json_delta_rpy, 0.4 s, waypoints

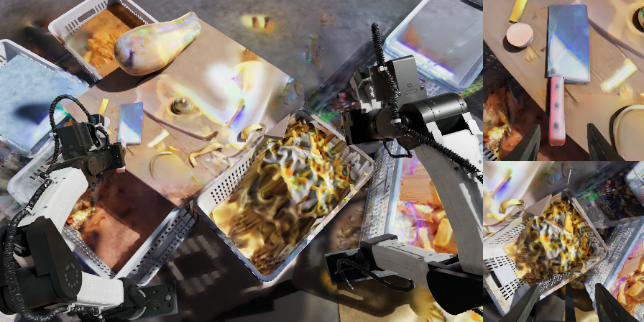R 280 -285 631, 46 2 -89, 3 -100 -1, 54. L 413 335 448, 58 -4 -81, -6 -100 1, 47. Camera -11 2 1227, 39 -3 -92, -16 -99 -3

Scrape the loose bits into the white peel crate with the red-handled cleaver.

{"left": {"position": {"x": 40.9, "y": 9.4, "z": -70.4}, "rotation": {"roll": 1.1, "pitch": 0.8, "yaw": 1.9}, "grip": 0.51}}
